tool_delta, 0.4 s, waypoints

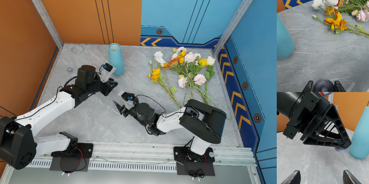R -81 689 373, -73 9 68, 67 -9 73, 59. L -111 672 454, 61 54 57, 72 -9 -69, 29. Camera 837, 2 86 51, 100 -2 0

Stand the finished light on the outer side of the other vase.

R479510433509470503501 L526501537532505482487
